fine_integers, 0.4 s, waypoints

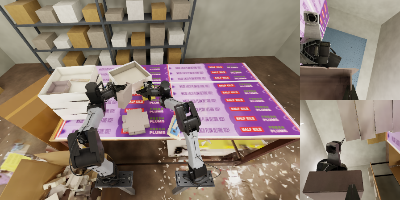R 462 100 254, -3 100 7, -20 7 -98, 0. L 422 161 351, 55 -83 2, 25 19 95, 1. Camera -125 6 860, 65 2 -76, 0 -100 -2
46212,9987,25439,-14947,1303,1809,0,42193,16135,35142,13988,6850,2094,94

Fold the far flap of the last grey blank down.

45254,9619,27067,-14903,1143,1613,0,42211,16140,35120,13988,6855,2090,0
